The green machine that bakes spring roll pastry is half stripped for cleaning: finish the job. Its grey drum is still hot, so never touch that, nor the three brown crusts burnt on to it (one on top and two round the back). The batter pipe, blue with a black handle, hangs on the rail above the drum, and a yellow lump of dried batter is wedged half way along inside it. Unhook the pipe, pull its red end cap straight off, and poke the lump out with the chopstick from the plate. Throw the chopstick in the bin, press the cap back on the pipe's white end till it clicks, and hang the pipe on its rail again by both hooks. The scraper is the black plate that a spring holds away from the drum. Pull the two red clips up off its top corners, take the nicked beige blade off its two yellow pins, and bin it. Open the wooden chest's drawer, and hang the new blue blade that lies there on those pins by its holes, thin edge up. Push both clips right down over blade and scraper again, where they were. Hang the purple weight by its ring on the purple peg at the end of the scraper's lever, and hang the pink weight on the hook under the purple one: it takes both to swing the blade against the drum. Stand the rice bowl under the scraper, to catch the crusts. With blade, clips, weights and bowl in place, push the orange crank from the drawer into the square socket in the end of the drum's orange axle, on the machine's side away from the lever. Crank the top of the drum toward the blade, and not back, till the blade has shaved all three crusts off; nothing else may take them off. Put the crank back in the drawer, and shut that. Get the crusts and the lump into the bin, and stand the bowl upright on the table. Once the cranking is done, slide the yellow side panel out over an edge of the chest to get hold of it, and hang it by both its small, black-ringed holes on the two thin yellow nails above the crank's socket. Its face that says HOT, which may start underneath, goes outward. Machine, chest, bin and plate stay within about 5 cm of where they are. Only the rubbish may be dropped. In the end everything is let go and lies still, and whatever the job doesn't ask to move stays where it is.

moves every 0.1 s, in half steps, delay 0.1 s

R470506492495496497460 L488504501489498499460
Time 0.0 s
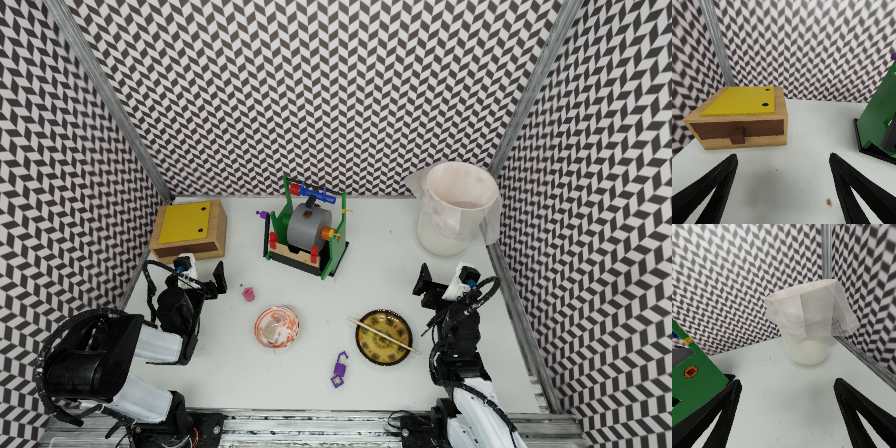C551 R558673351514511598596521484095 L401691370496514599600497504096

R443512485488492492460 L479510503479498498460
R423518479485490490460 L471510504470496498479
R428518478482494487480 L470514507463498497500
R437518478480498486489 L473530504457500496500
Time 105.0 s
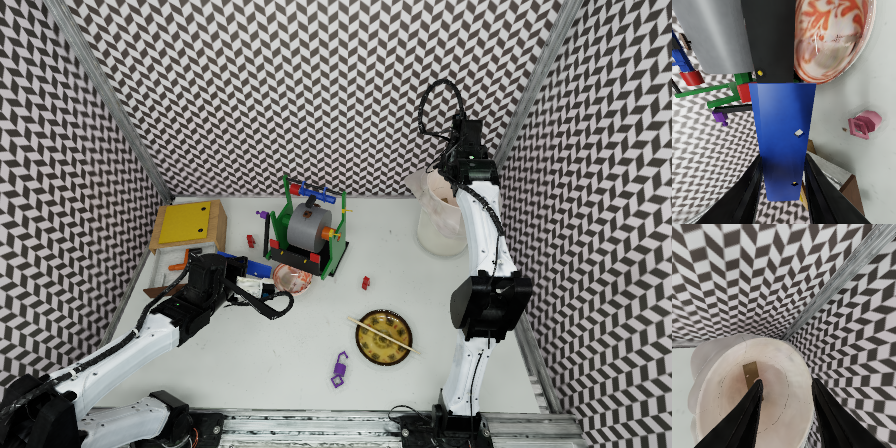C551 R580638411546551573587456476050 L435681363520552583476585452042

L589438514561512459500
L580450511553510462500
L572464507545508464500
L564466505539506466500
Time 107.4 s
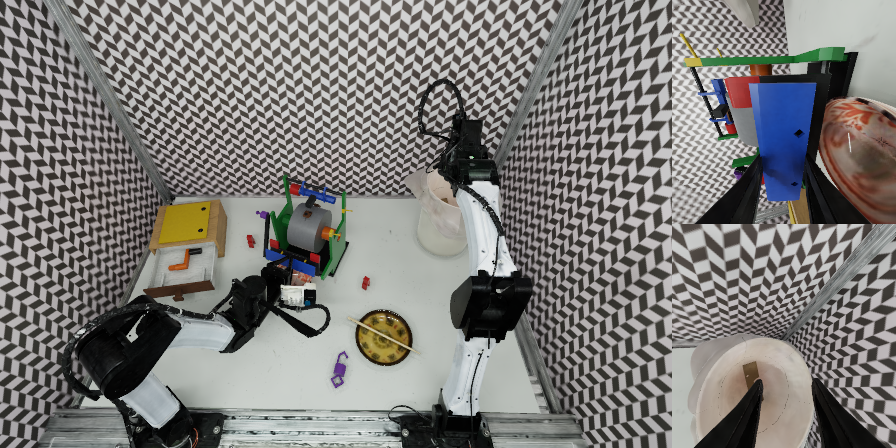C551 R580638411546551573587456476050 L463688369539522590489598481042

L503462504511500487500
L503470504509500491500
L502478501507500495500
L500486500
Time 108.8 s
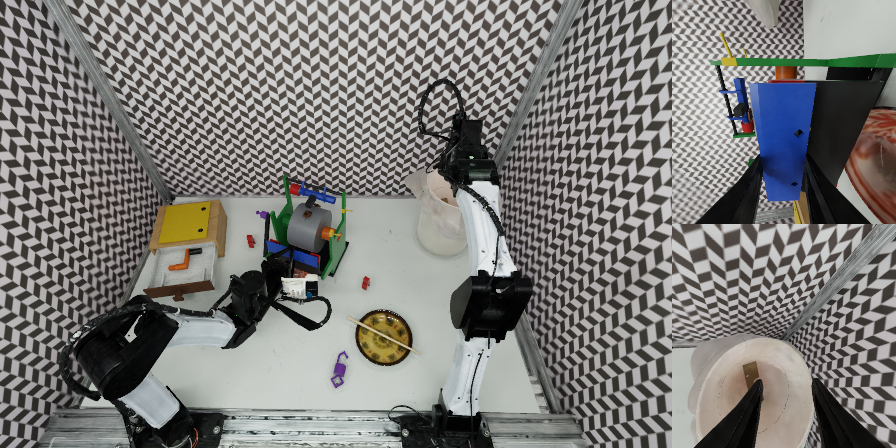C551 R580638411546551573587456476050 L465681372540515591495599486042

L504520509495500506500
L503520508496500504500
L504520506496500504500
L504520506496500504500
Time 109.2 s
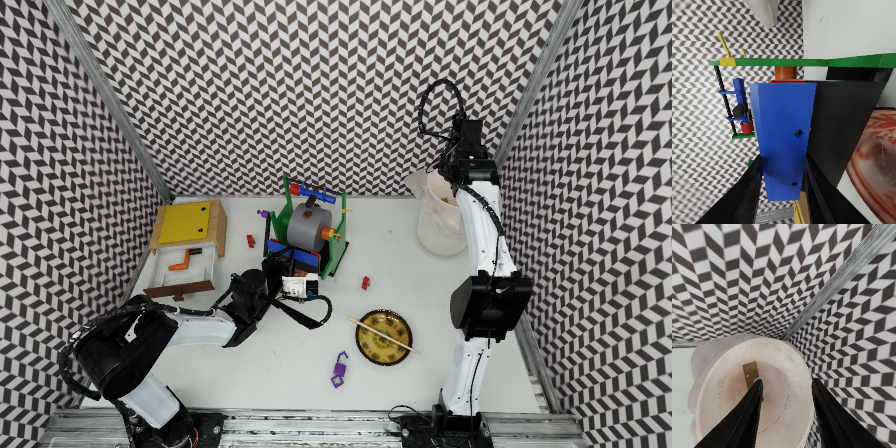C551 R580638411546551573587456476050 L465681372540515591495599486042

L504520506496500504500
L504520506496500504500
L503520504496500504500
L500518500496500504500
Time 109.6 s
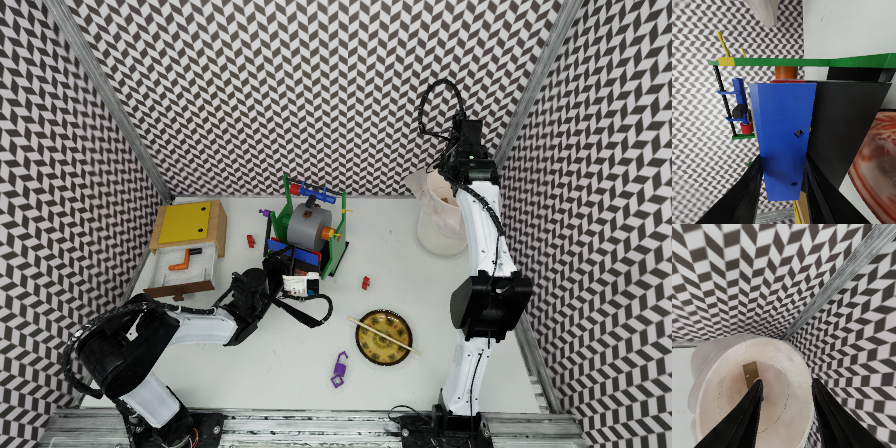C551 R580638411546551573587456476050 L465681373539515591495599486042

L499518497496500504500
L499518497496500504500
L499518497496500504500
L497514496
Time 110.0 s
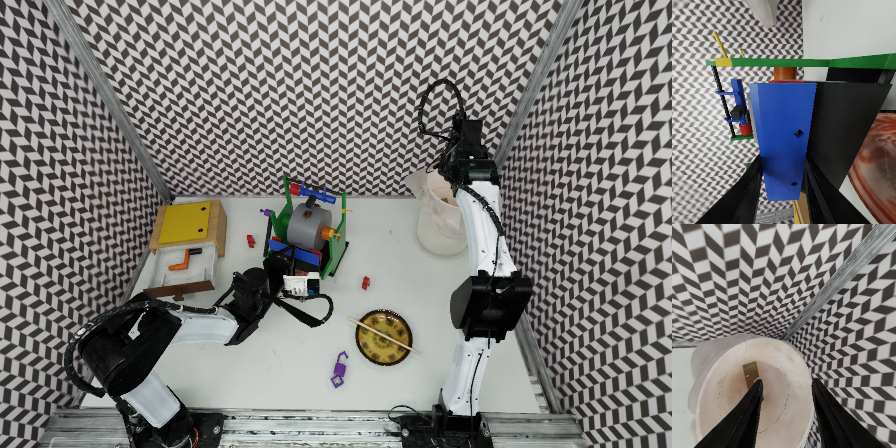C551 R580638411546551573587456476050 L465682373539516591494599485042

L497508496
hold
hold
hold
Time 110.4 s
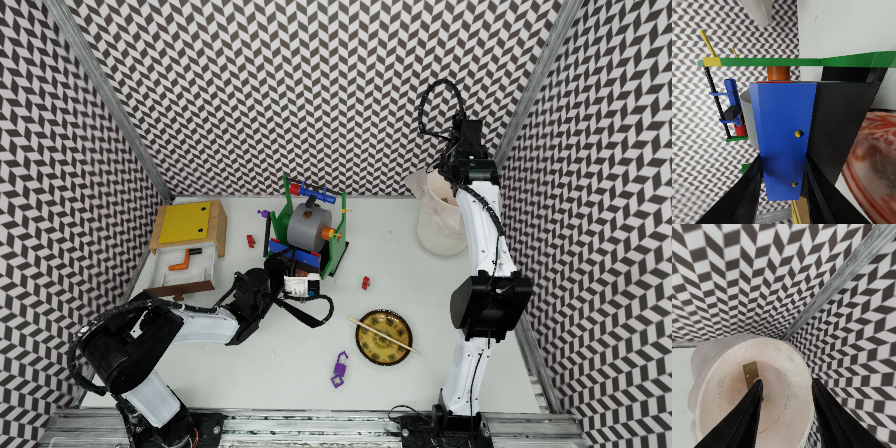C551 R580638411546551573587456476050 L465684373539518590493598484042

L496498491
L494498486
L493498487
L489498486
L488498483
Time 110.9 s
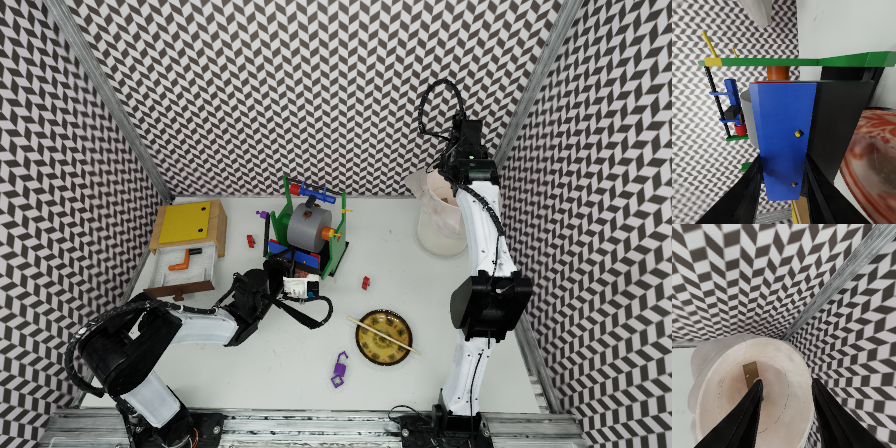C551 R580638411546551573587456476050 L465684373539518590493598484042

L488498483
L491498487
L495492493
L497484496504498496500
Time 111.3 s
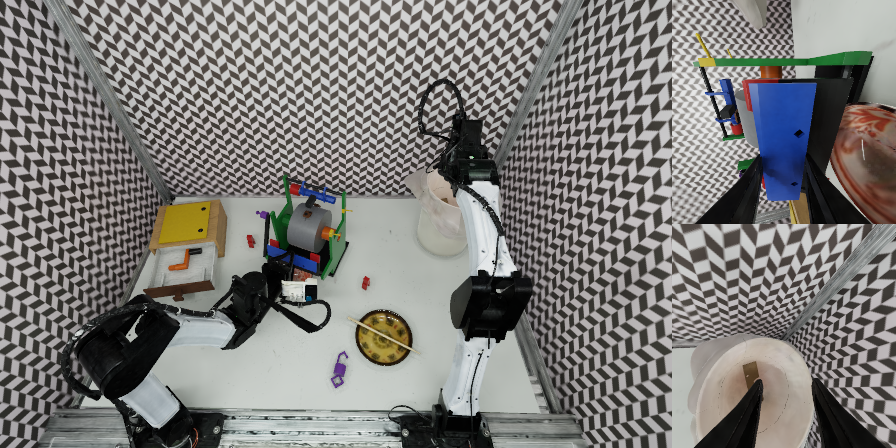C551 R580638411546551573587456476050 L464686371540520590491598482042

L497480496504498496500
L497480496504498496500
L499480497504498496500
L500488500
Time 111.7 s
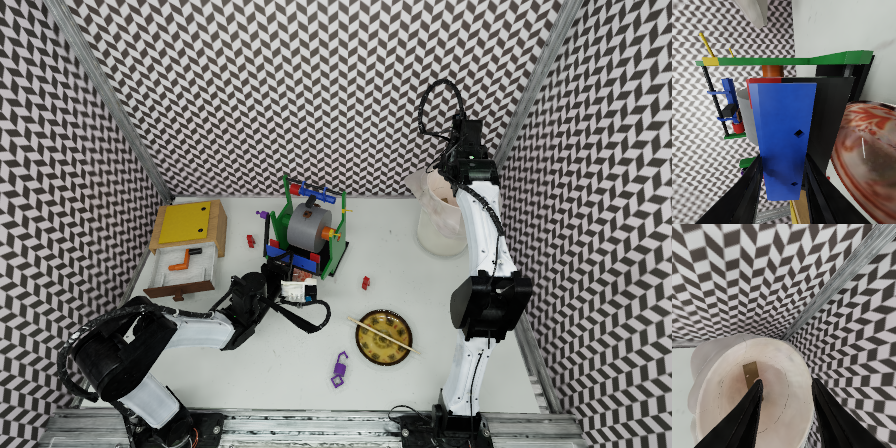C551 R580638411546551573587456476050 L464684370539519590492598483042

hold
hold
hold
L503498504
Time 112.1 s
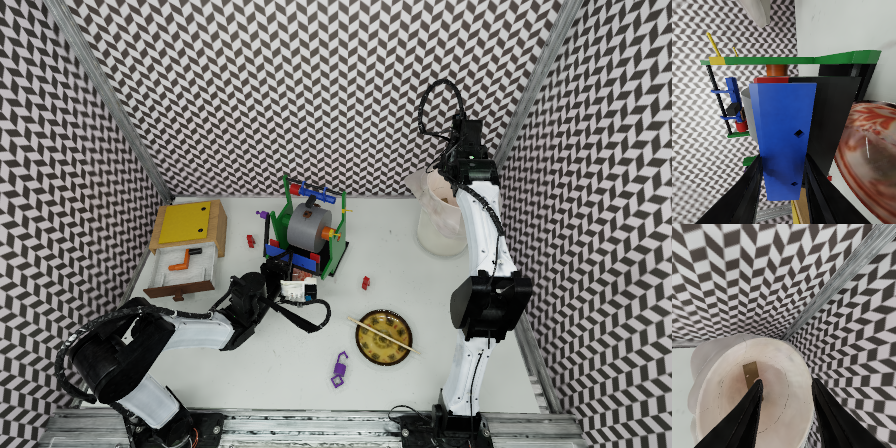C551 R580638411546551573587456476050 L464683370539518590492598483042

L506496505
L509496509
L509496513
L512498517
L513498520
L511502519
L508504515
L507504513
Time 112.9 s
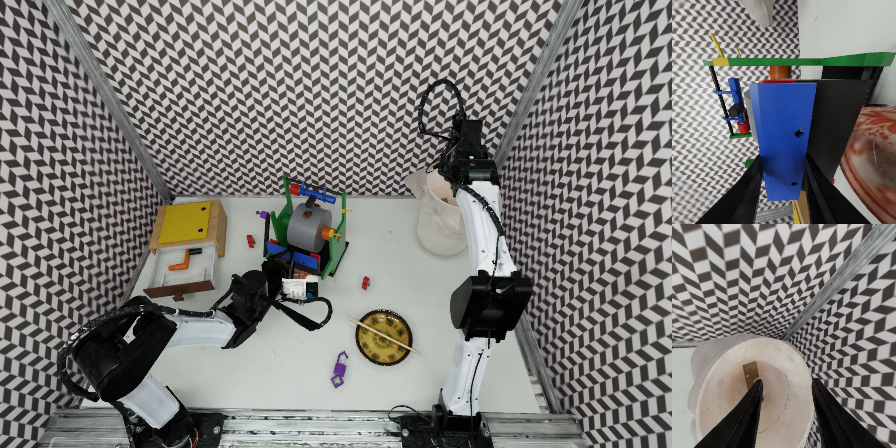C551 R580638411546551573587456476050 L464683371539517590493598484042

L507504513
L505504512
L504504509
L504500504
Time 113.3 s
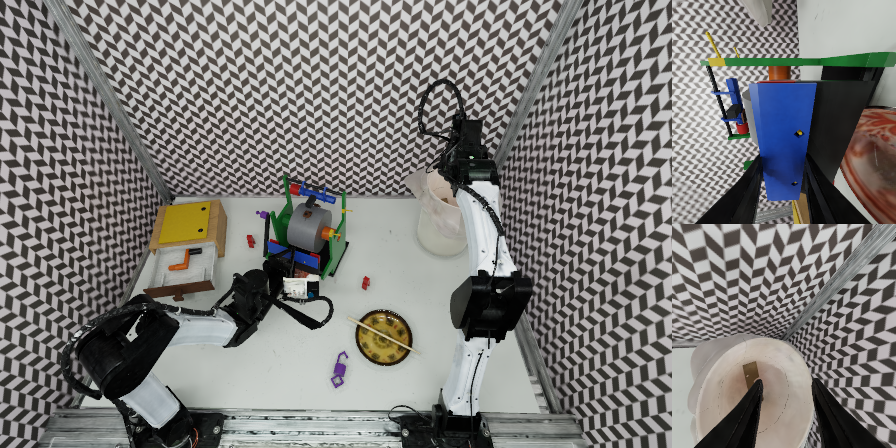C551 R580638411546551573587456476050 L465683372538518591493598484042

L504500502
hold
hold
hold
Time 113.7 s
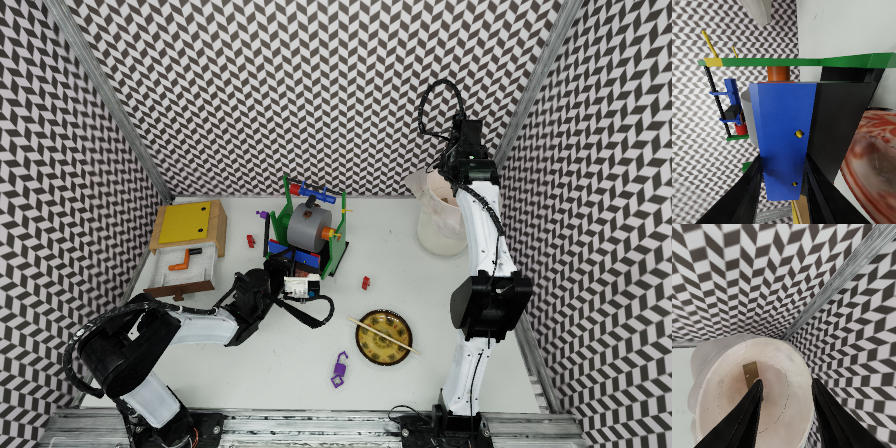C551 R580638411546551573587456476050 L465683373538518591493598483042

hold
L504498502
L503498504
L503498504
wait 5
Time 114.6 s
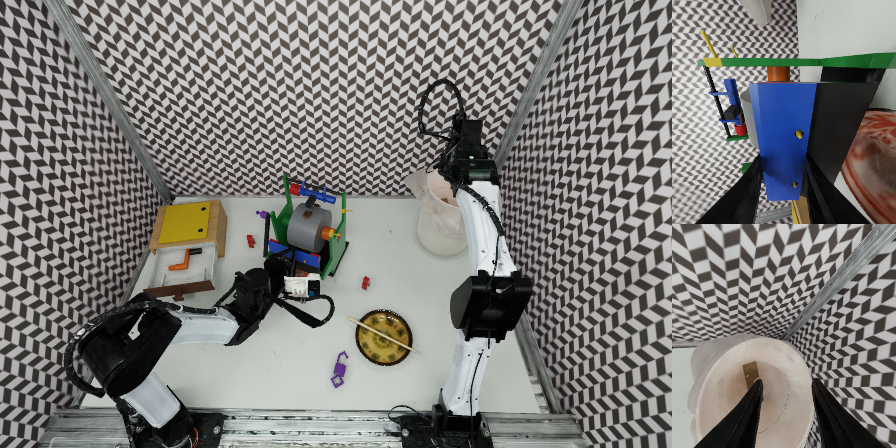C551 R580638411546551573587456476050 L465683373538518591493598483042

L501498498
hold
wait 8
L499498497500498500531
L499498497500498500531
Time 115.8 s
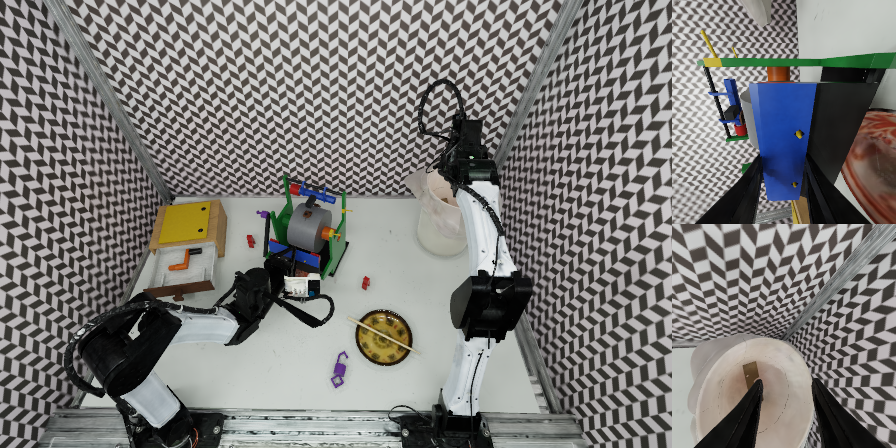C551 R580638411546551573587456476050 L466683373539518590493598484055

L496502498499498502518
L494508499
L494508499
L494508499
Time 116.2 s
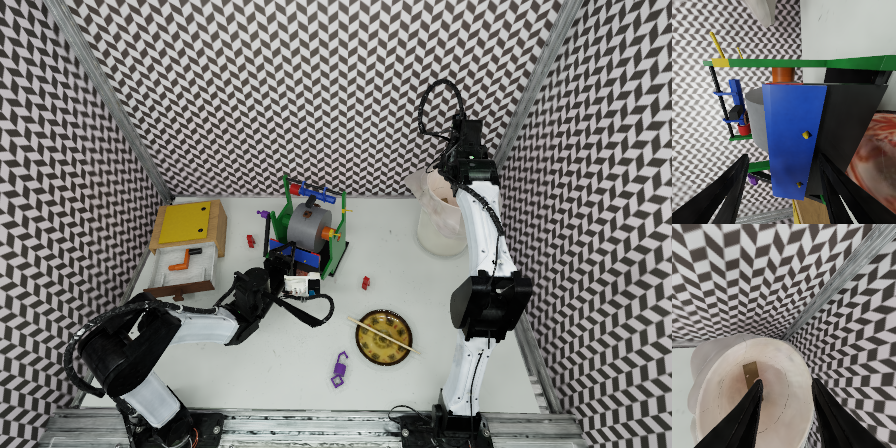C551 R580638411546551573587456476050 L466682373539517591494599485072

L494508499
L496508500
L496508498
L498508499
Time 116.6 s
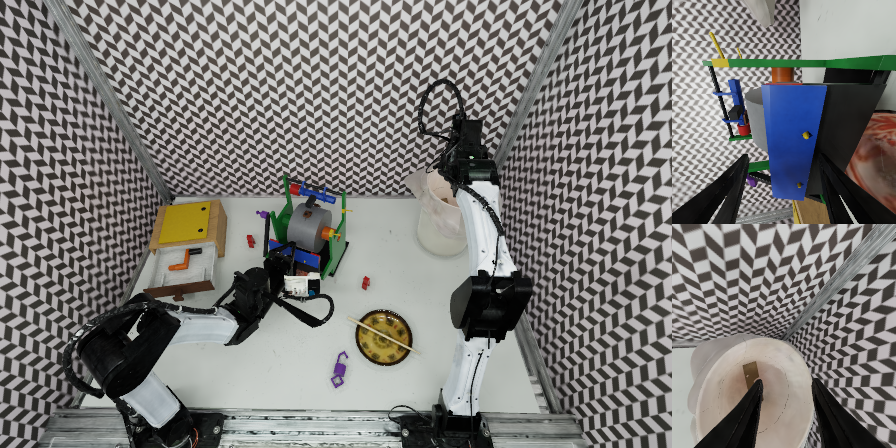C551 R580638411546551573587456476050 L466682373539517590494599484072

L498506499
L498504499
hold
hold
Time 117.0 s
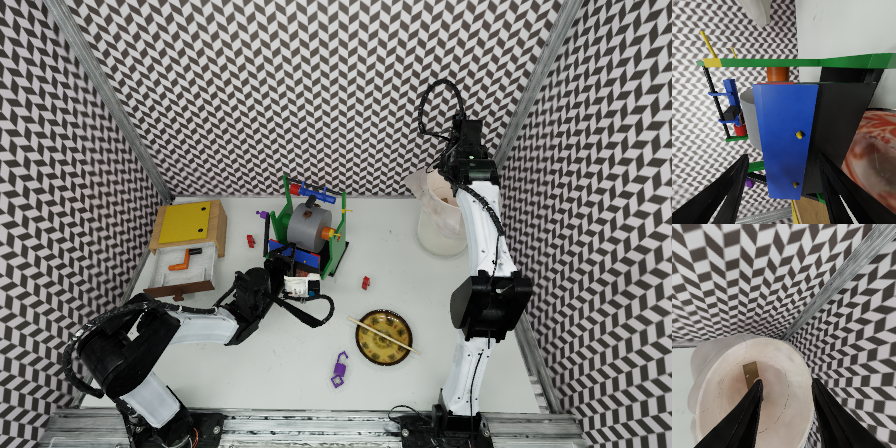C551 R580638411546551573587456476050 L465684373539519590492598483072

hold
L496496491
L493494483
L485490463
L481482448
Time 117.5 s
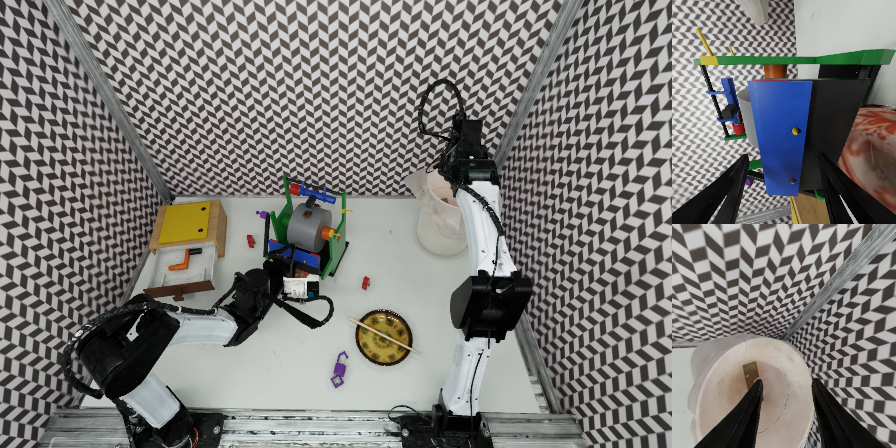C551 R580638411546551573587456476050 L464684372538520590492598482072

L486464435495498488495
L490456430486494479495
L500450437475492470495
L505460446466488465495
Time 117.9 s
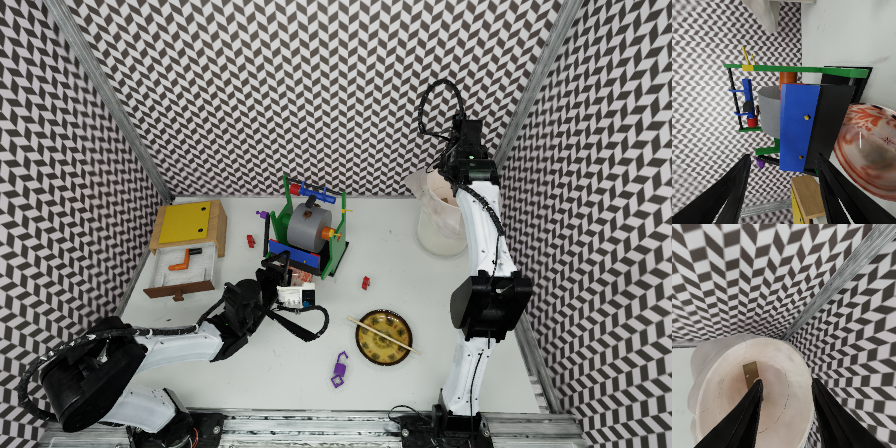C551 R580638411546551573587456476050 L463676362540517590499598482068

L510480458457486465495
L517482466455486464495
L521488472455484464495
L523494476456484462495
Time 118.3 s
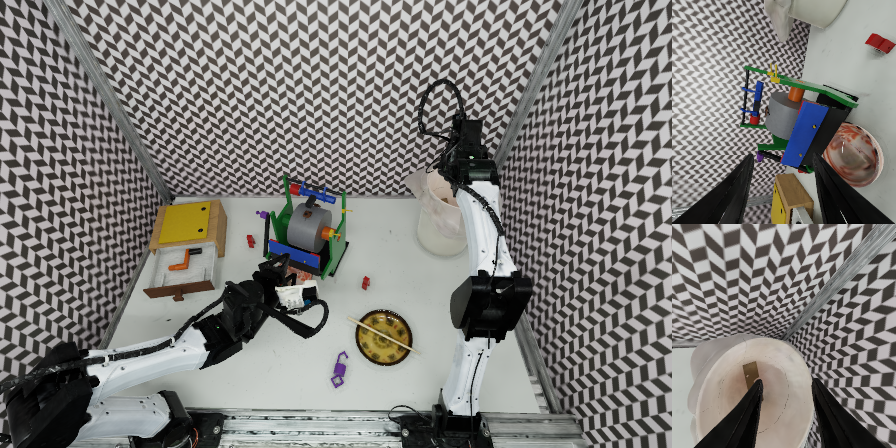C551 R580638411546551573587456476050 L467669355540524588517593467061

L529504483457484461495
L531510487457484461495
L539520493458486459495
L545530496458486459495
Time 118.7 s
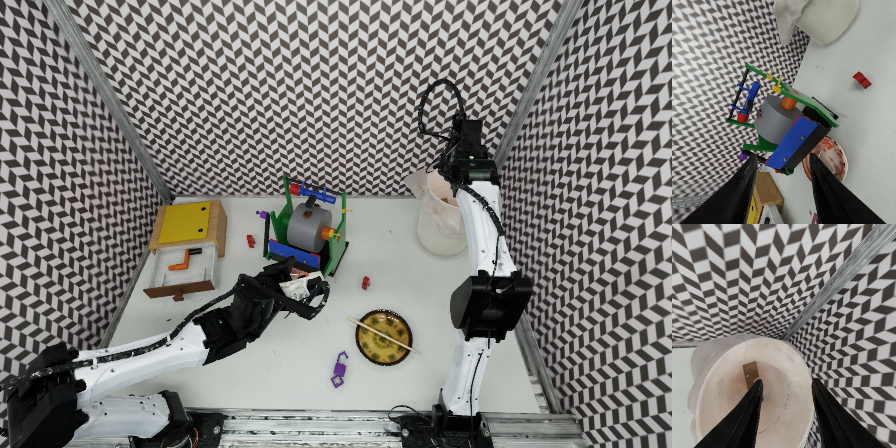C551 R580638411546551573587456476050 L472667352540532586537580453054

L551534496458486459495
L555532498459488457495
L559526498460488455495
L561524499461490453495
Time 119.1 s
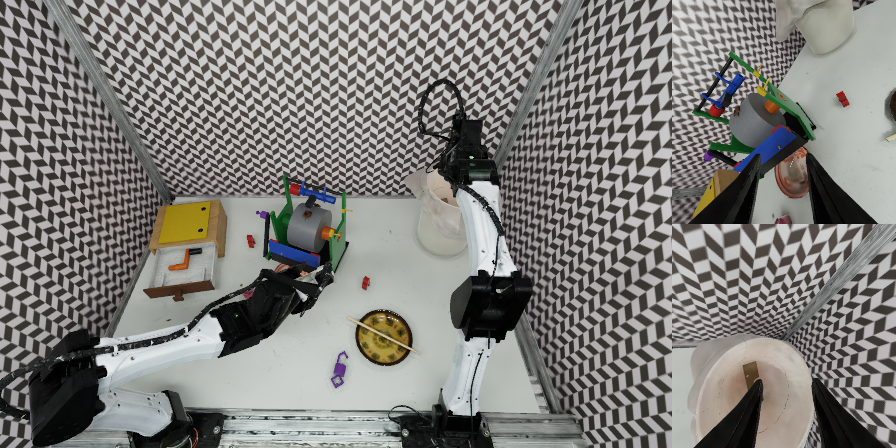C551 R580638411546551573587456476050 L478672352541540582554562443047

L564524496461490453495
L566526497461492453500
L569530496461492453500
L570532499462492454500
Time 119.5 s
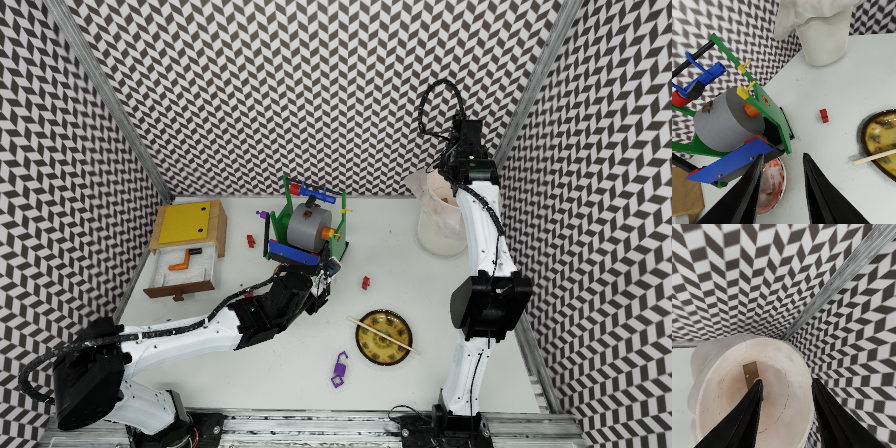C551 R580638411546551573587456476050 L486677353545545577568539438042

L576542505462492456500
L582546510464492455500
L569534510474494462500
L564538514482496469500
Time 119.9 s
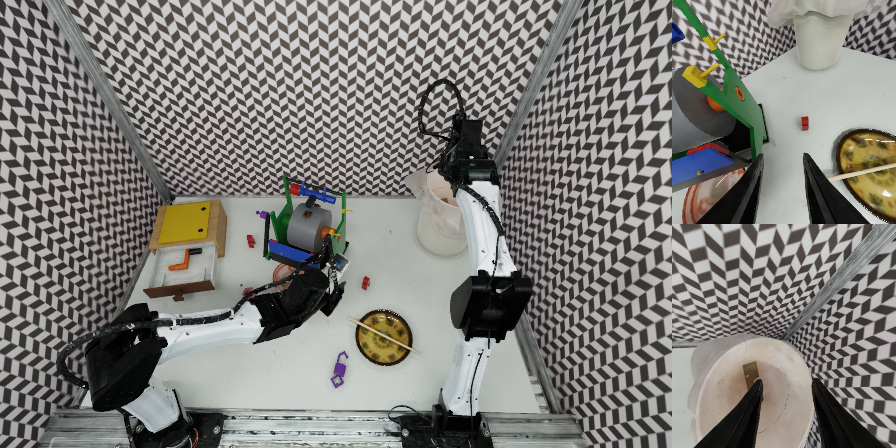C551 R580638411546551573587456476050 L495685354549551571576515437041

L563540518488498474500
L566544524491498478500
L553534520495500484500
L545526518498502486500
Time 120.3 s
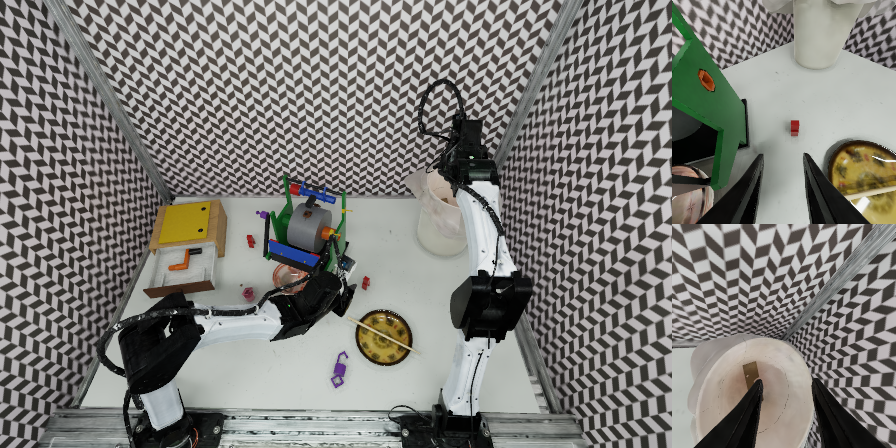C551 R580638411546551573587456476050 L502695356551552569579504438041

L540516518500502487500
L539516520501502489500
L534520517500502491500
L528518516501502494500
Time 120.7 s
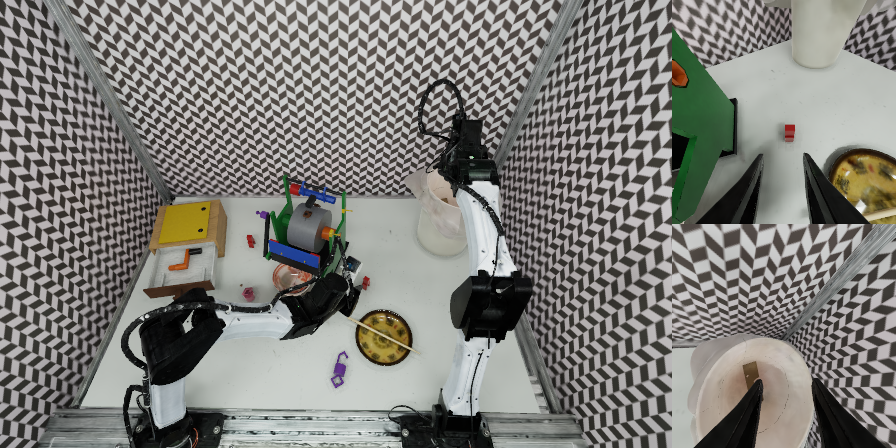C551 R580638411546551573587456476050 L507700358553551568579501438041

L524514514501502494500
L522512513
L522512513
L521514513
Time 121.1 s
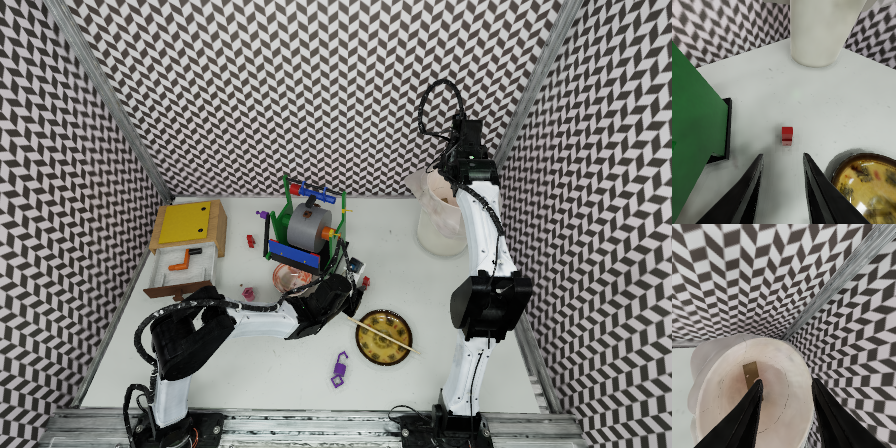C551 R580638411546551573587456476050 L508702359553550568579501438041

L521514513
L518510509
L514506507
L513502506
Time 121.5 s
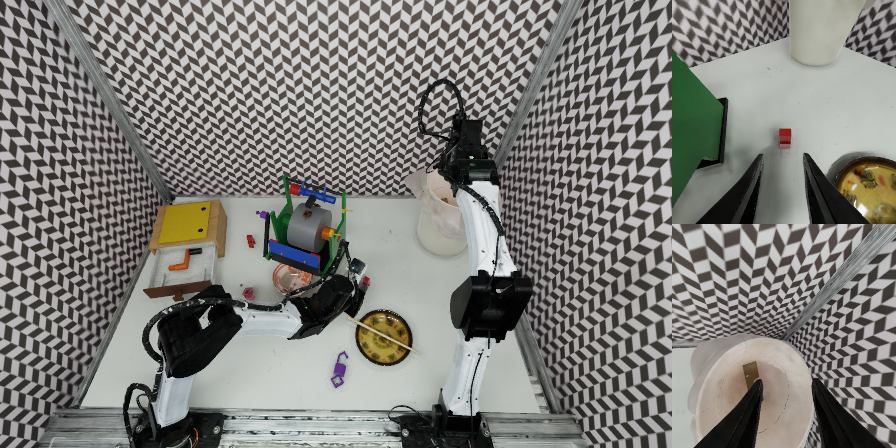C551 R580638411546551573587456476050 L510704360553550568579501438041

L513502506
L511502505
L511504505
L509504504
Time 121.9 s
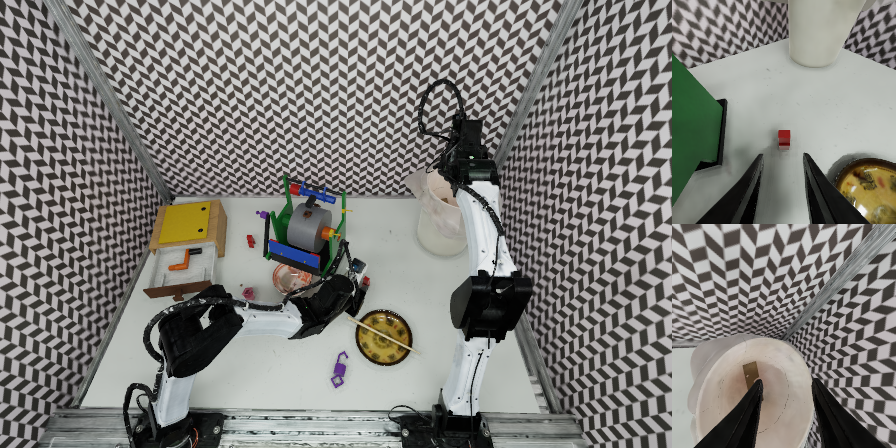C551 R580638411546551573587456476050 L510704360554549568578500438041

L505502503
hold
hold
hold
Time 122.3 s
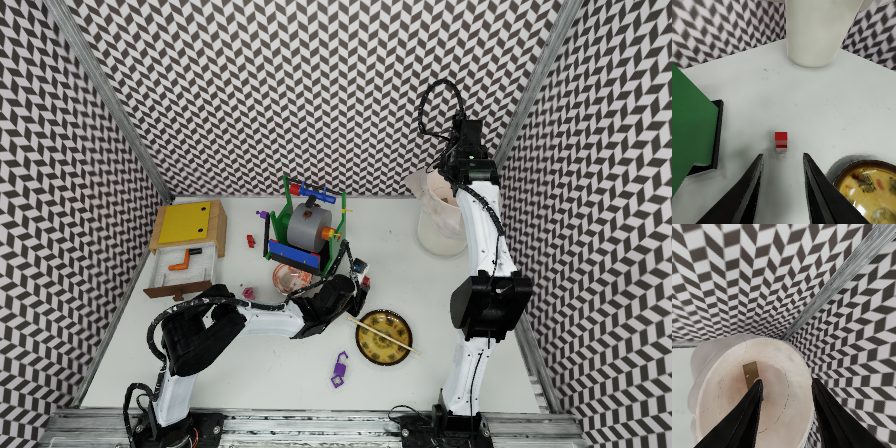C551 R580638411546551573587456476050 L511704360555549568578499437041

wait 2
L506510510
L515518519
L519526525
L516528521
L512522517
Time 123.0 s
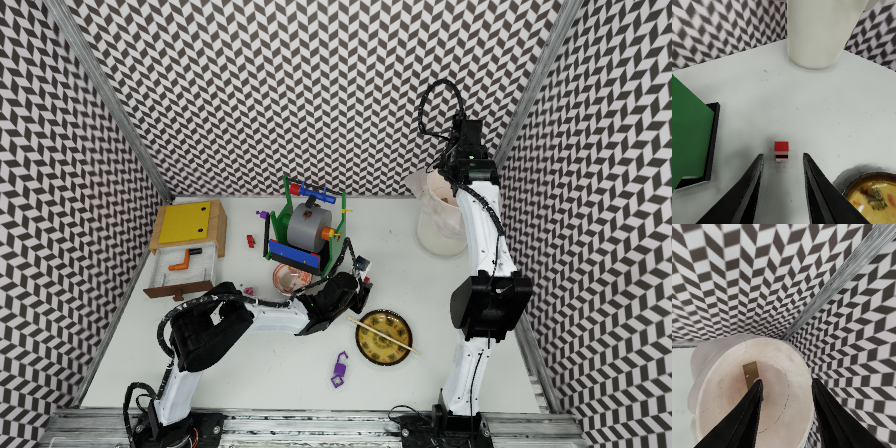C551 R580638411546551573587456476050 L514707364555549568578499438041

L509510509
L509506509
L509508509
L509512509
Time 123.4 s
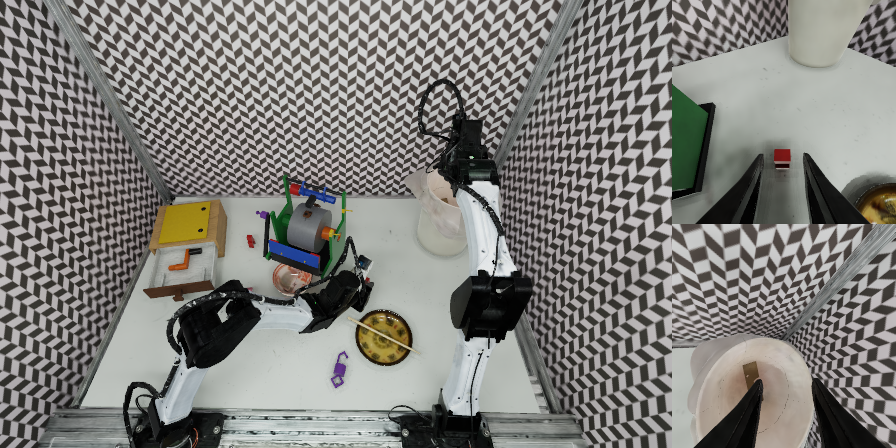C551 R580638411546551573587456476050 L515709366555549568578499438041

L508516511
L507516508
L505512507
L503508504
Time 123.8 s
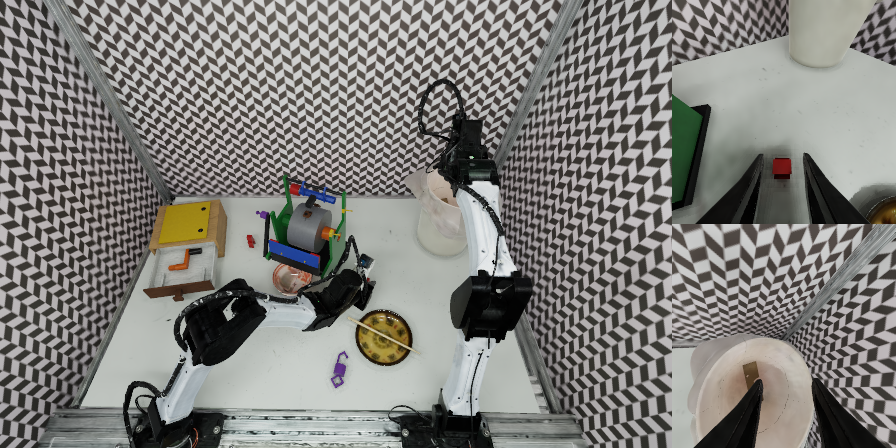C551 R580638411546551573587456476050 L517711367555549568578498438041

L500504500
hold
hold
hold
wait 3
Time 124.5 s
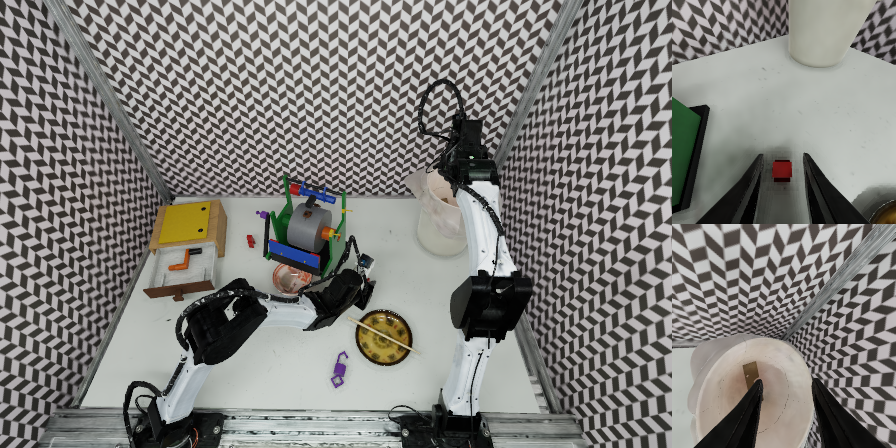C551 R580638411546551573587456476050 L517711368555549568578498438041

hold
hold
hold
hold
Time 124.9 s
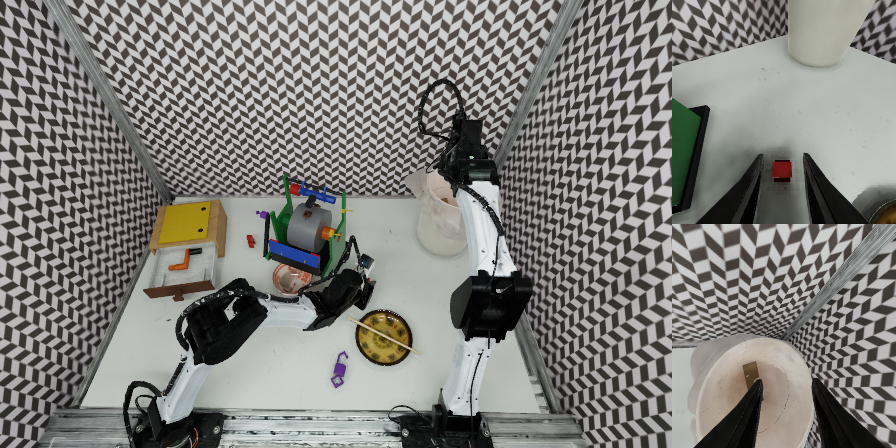C551 R580638411546551573587456476050 L517711368555549568578499437041

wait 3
L500502500500500500460
L501502498500500500460
L501502498500500500482
L498502499500500500486
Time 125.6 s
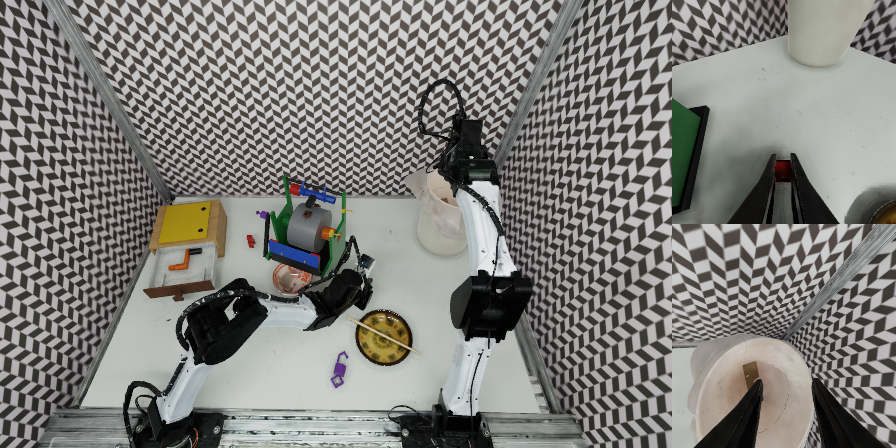C551 R580638411546551573587456476050 L517711368555549568578499437016

L499502497500500500486
L499502497500500500486
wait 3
L498504499
L498504499
L498504499
L498504499
L498504499
hold
hold
L496474498
L494446495
L470418476
L445392459
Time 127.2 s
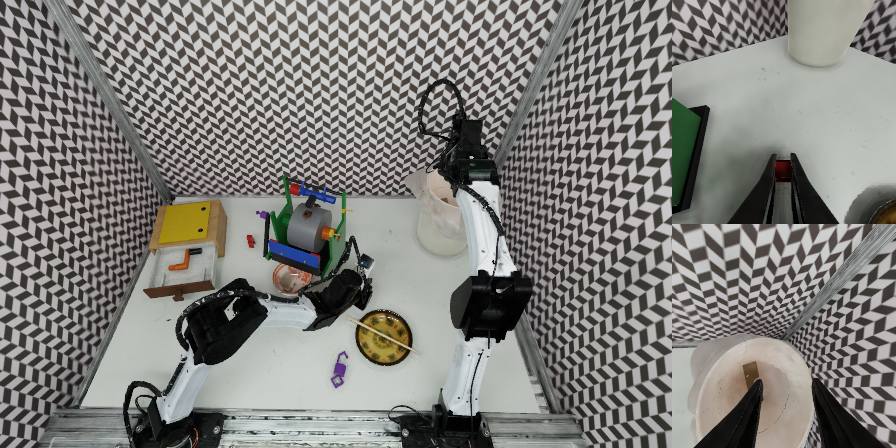C551 R580638411546551573587456476050 L516711367555549568578499437015

L424366455501496498490
L419356461503492495490
L414362475500486496490
L403380483496482498490
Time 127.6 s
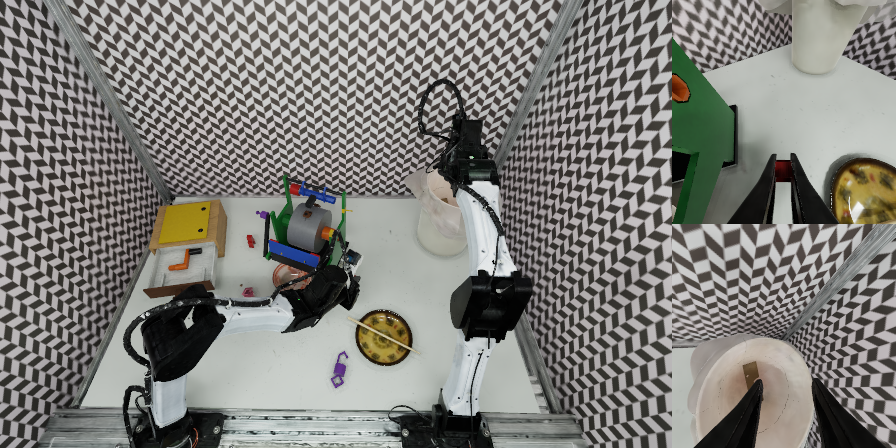C551 R580638411546551573587456476050 L506694361554549568578499438015

L399392487493480501490
L390398492492476503490
L387402497492474503490
L389402503492474503490
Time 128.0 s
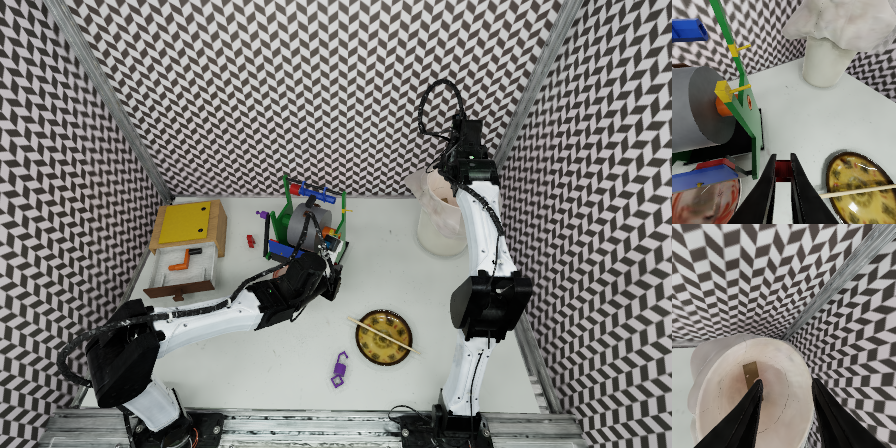C551 R580638411546551573587456476050 L493677359550549571583497444015

L412424523493474501490
L438438538494476499490
L460454540496480498490
L472468529496486500490
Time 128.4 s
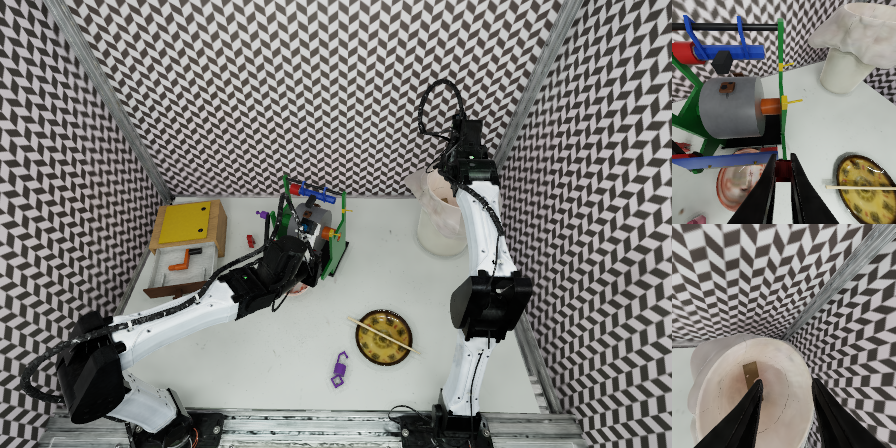C551 R580638411546551573587456476050 L481668363541552575589496454015

L486486524497490501490
L495492520497492501490
L500490518498494499490
L500484518498494499490
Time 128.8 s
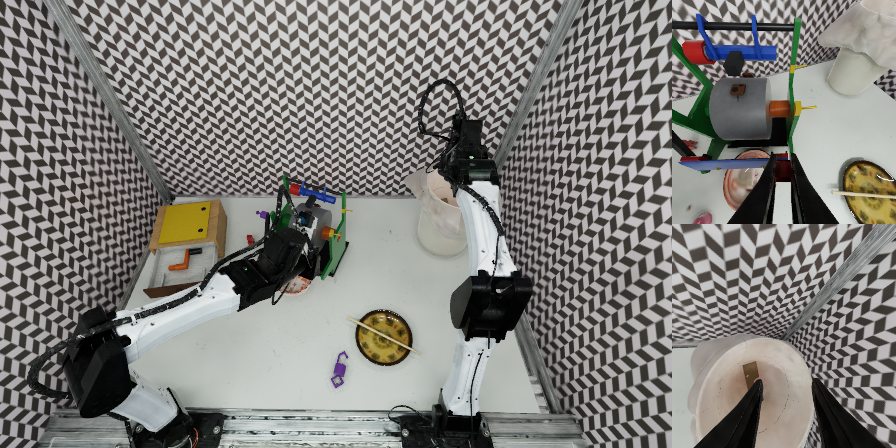C551 R580638411546551573587456476050 L480669367538555575590497457015

L499478520501494498490
L499478520502494496490
L499480520502494496490
L501482521502494496490
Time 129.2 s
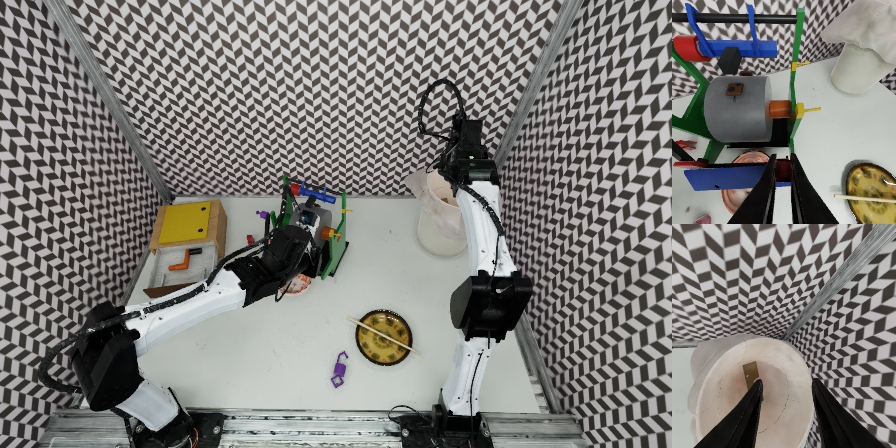C551 R580638411546551573587456476050 L480670369536556574591497458015

L500480518502494496490
L498480513502494496490
L497480510
L496480509
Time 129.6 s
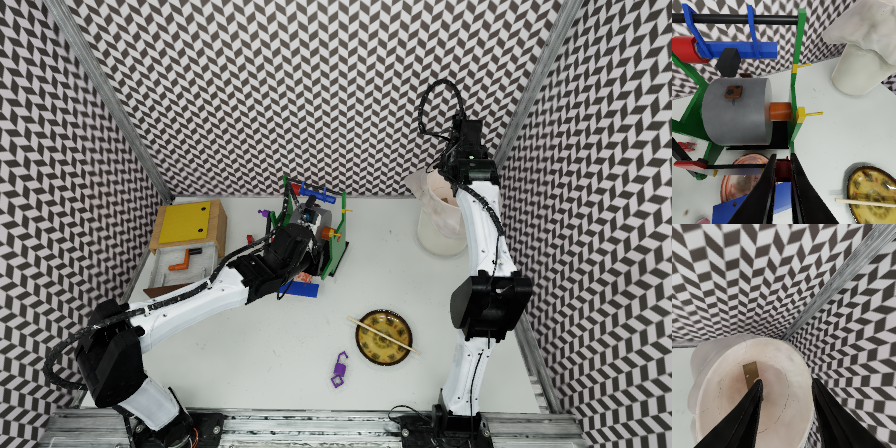C551 R580638411546551573587456476050 L481671370536556575591497458015

L496480509
L496480509
L496480509
L496482507
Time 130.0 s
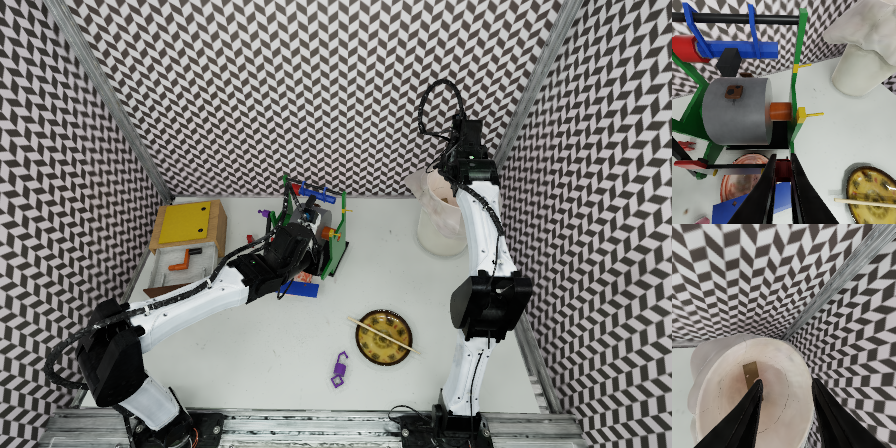C551 R580638411546551573587456476050 L481670370536556575591497459015

L497486505
L500492500
L501496498
L501496498
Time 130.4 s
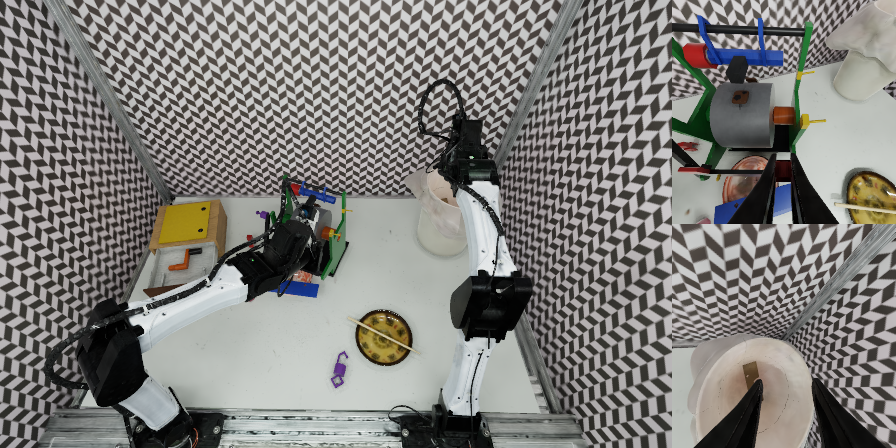C551 R580638411546551573587456476050 L480669371534555576592496461015

L502496496
L502498496
L502498496
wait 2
L497502501499500502490
L495508502
L496514500498500504490
L498520499496500504490
L496526498496502504490
L496530498495502506490
L497538496494502508490
L496544496491502509490
L496552494490502511490
L496556491487502512490
L492560489487502513490
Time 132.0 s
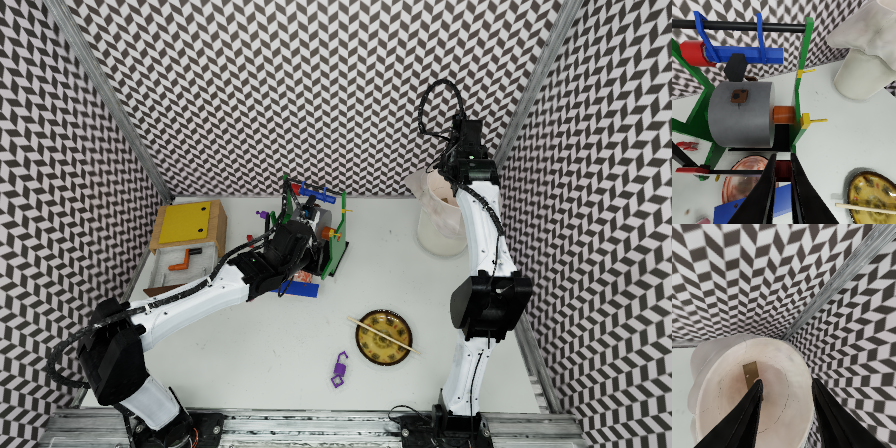C551 R580638411546551573587456476050 L480670371534556576592497461016

L491562487487502513490
L491562487487502513490
L492562485487502513490
L492560485487502513490
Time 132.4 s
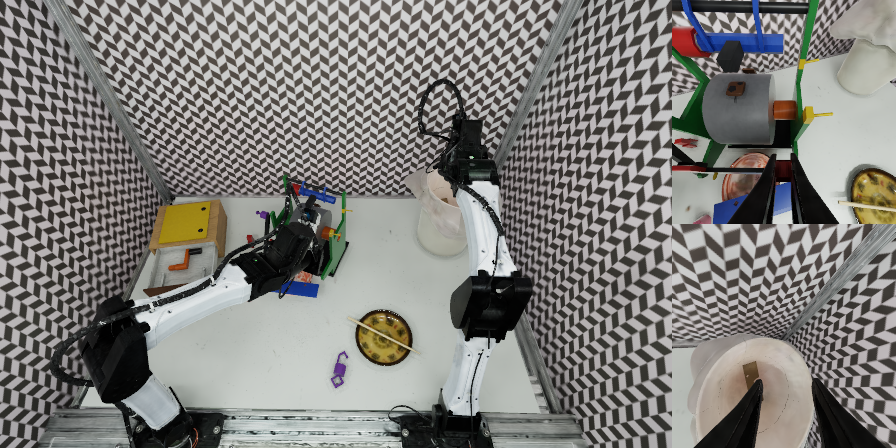C551 R580638411546551573587456476050 L480673371533558574592498461016

L490562484487502513490
L487562485487502513490
L487562485487502513490
L488562483487502513490
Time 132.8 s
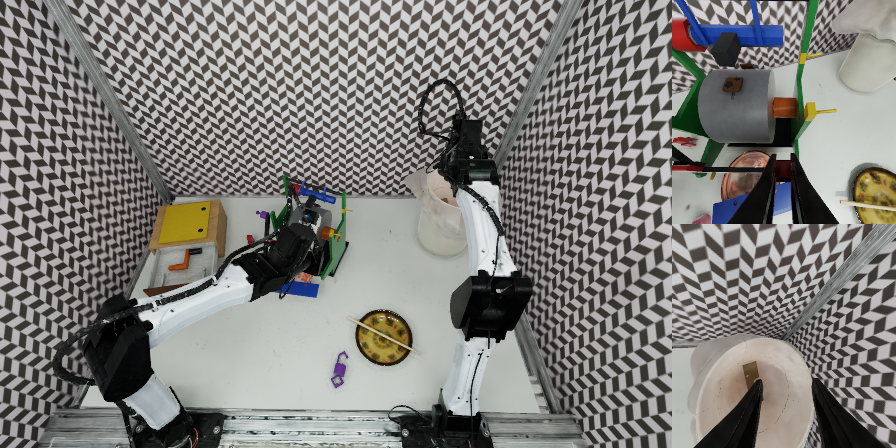C551 R580638411546551573587456476050 L480674371532560574592499461016

L488560483487502513490
L488556483487502513490
L487556485487502513490
L487556485487502513490
L487556485487502513490
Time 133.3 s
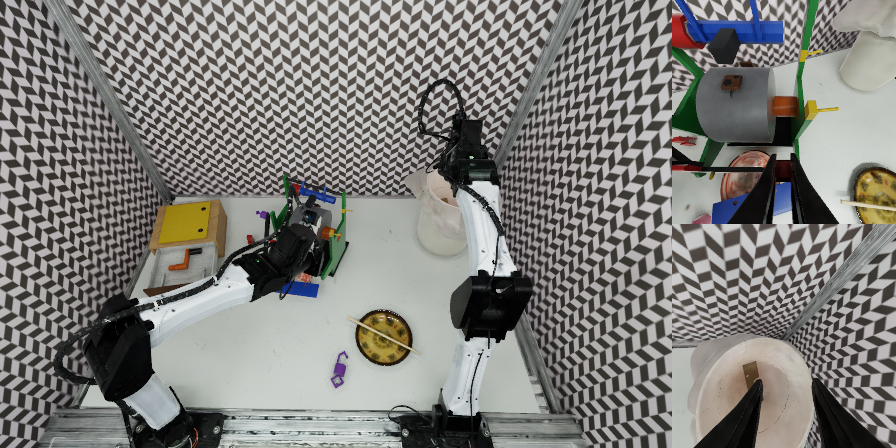C551 R580638411546551573587456476050 L480675371532560573592499461016

L490550484487502512490
L490538484488502510490
L489538486488502510490
L492528489492502507490
L495518493496502504490
L498510495496502503490
L501502498500500500490
